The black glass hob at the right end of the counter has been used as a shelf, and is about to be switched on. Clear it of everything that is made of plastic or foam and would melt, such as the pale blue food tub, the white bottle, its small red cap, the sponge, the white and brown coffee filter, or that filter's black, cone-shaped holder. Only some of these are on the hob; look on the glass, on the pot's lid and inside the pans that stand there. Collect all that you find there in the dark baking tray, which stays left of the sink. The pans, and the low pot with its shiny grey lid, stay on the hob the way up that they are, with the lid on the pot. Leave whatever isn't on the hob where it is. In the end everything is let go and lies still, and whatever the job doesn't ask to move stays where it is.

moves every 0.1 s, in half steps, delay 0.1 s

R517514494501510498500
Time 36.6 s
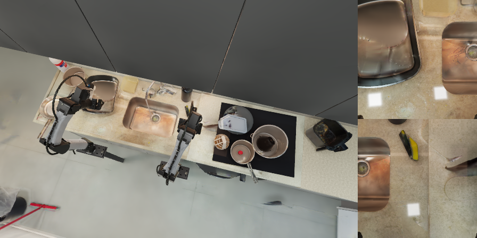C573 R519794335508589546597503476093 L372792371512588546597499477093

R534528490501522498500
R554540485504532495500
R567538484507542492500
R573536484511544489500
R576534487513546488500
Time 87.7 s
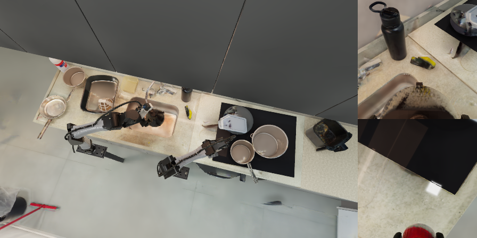C573 R554836302524596513531506405029 L460782350570553547556498417071

R408492504500476500490 L418518510498502510490
R408492504500474500490 L417520514498502510490
R408494504500470500490 L417516518497500507490
R403496504500468500490 L420518522496498509490
R403498506500464500490 L423520525496496509490
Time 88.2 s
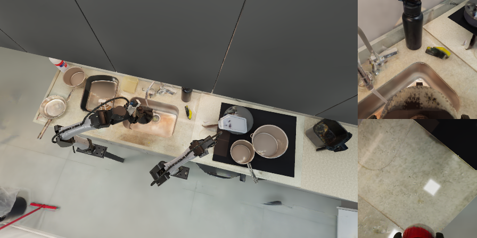C573 R537835305522596518548506412029 L442782355567555550561498421071

R405498507500460500490 L425522526496496509490
R406500508497456501490 L425526530496494509490
R407500506497454501490 L428526534496494509490
R411500507497452501490 L433524538496492509490
R416502505497454501490 L434524540494490509490
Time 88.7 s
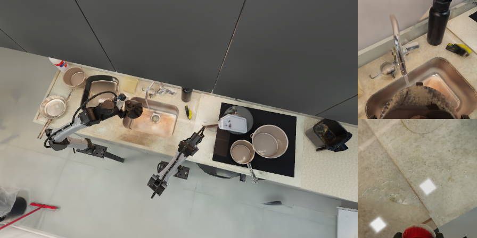C573 R519834309515596524573506431029 L426781365561555557569499428071

R422502505498452499490 L437526544494490509490
R424502506500452500490 L438526546494488509490
R429502506500452500490 L444526549494488509490
R430502508500452500490 L448526550495488507490
R430504508500452500490 L449526553495488507490
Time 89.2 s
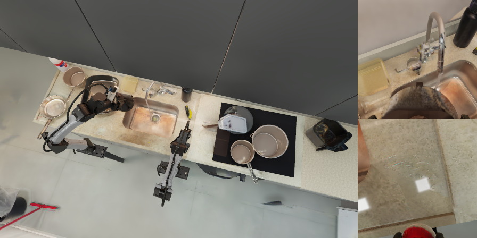C573 R504834312506596527592506460029 L412781377550556566580499440071

R429508510500452500490 L448524555495488507490
R429512510500452500490 L450522555496488505490
R429516515503454499490 L453522557496488505490
R427522520504454500490 L456524560495488502490
R426528524504454500490 L459528563495488502490
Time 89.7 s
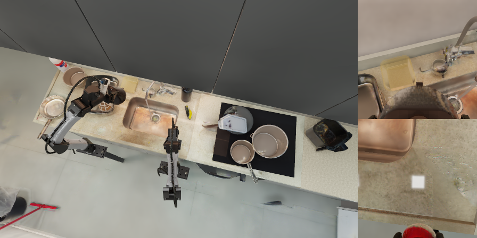C573 R489837314496597526600505494029 L398782389539557572588500453071

R427534527506458500490 L462532567497490503490
R428536529508460501490 L464532568499490502490
R430540530510464502490 L464536568500492500490
R430540530511468504490 L464544568500492500490
R433542531511472504490 L467558566497492501490
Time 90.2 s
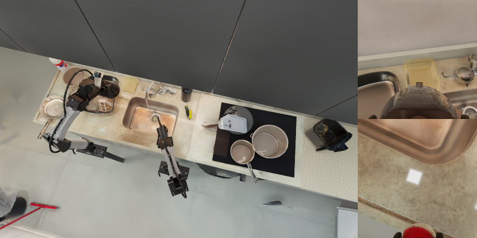C573 R475847317490597521597505522029 L385786402528557577594499466071

R436542530511474504490 L469566565497494501490
R446532528511480504490 L473572562497496501490
R455524525511484504490 L473574562500496500490
R465520523511488504490 L474574559500498500490
R471520519509490504490 L477576558500498500490
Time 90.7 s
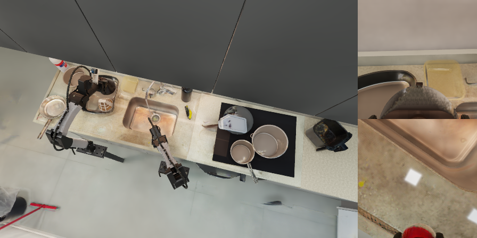C573 R465855320487597520594505535029 L375797412520559579597500476071

R475524514507492503490 L480580555503500499490
R478524513507492503490 L482584551503500499490
R480526511507494503490 L483588547503500499490
R483528510507494503490 L483586547503500499490
R487528510507496503490 L483584547
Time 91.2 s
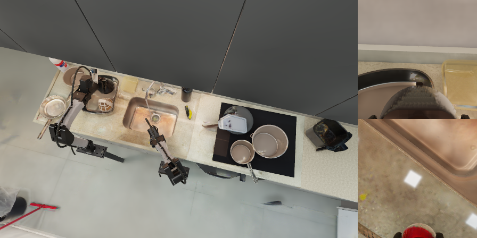C573 R462861321486597520592505539029 L368812420514559579598500482071

R487528510507496503490 L481586546503502499490
R490526509507496503490 L485582543504502500490
R492524510507498503490 L486580540504502500490
R492514510507498503490 L494568532
R495508507506498502490 L496556526
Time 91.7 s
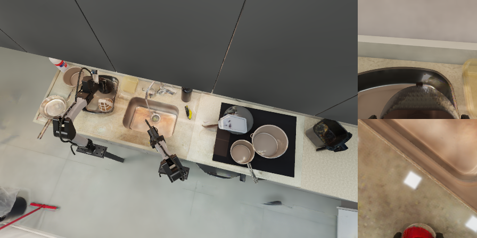C573 R461866322485596522592506540029 L362826427511559580599500487071

R499508497502498501514 L500548522503506499490
R502508494500498500514 L501548518
R503508493500498500526 L504554512
R501504496500498500514 L503560508498506499490
R498498499502498501507 L504564506497506501490
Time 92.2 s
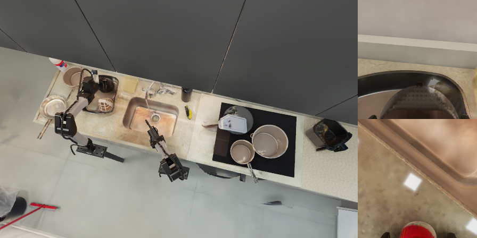C573 R461868322485596522591506540054 L360832430510557582599500488071

R497498501 L504562506497506501490
L505550504498506499490
L506546502498506499490
L506544500498506499490
L508546501498506499490
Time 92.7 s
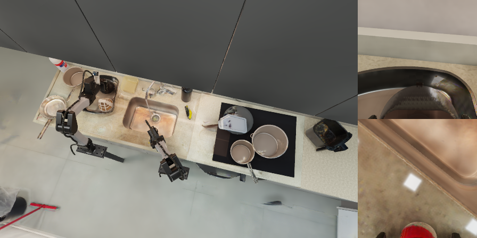C573 R461868322484596522591505541055 L359836431510556582599500488071

L507546499496506500490
L508546497496506500490
L508546497496506500490
L506550496496506500490
L507548494494506500490
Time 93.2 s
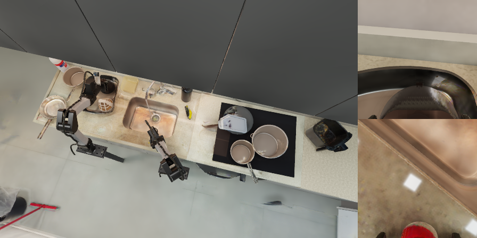C573 R461868322484596522591506541055 L360839432510556582599500488071

L507542494494506500490
L507534494496506500490
L508532497496506500514
L509534495496506500511
L507534494494506500522
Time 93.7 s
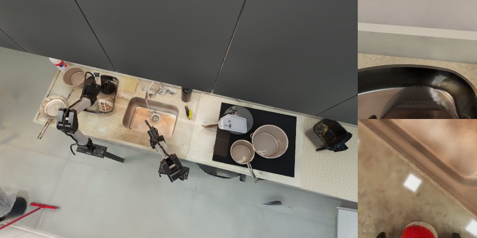C573 R461867322484596522591506541055 L360840432510555583599500488082

L506536491493506501511
L506528491493506501507
L504514495
hold
hold
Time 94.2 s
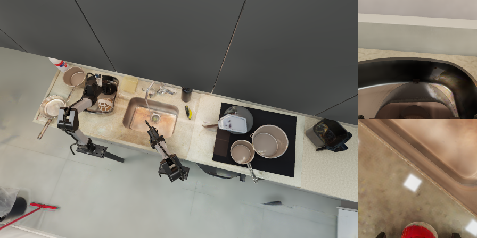C573 R461867322484596522591506541055 L361845431512558581599500485092

hold
hold
R503482497 L497490486
R507466492 L493482474
R513442488502502501500 L492466449
R516422487502504501500 L492444434
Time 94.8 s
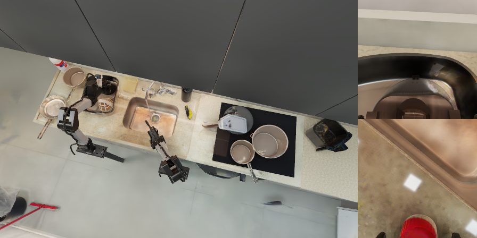C573 R461864321484596523591506541055 L360846428512560579599500485092

R532424496506518500500 L508436426501504498500
R549438500510530497500 L524446424498508499500
R564466506510542497500 L548476424489514500500
R569482515512550496500 L565502425482518501500
R571492522516554498500 L572514428480520503500
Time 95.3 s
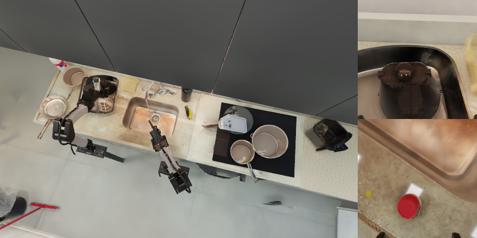C573 R467851322484592535596506528055 L365836416517559579598500479092

R571502522518556499500 L570516427480520503500
R569500528522556500500 L568512428481520503500
R566494535525556502500 L565506429483520504500
R563488541527556502500 L565506429483520504494
R563488541529556503500 L565506429483520504494
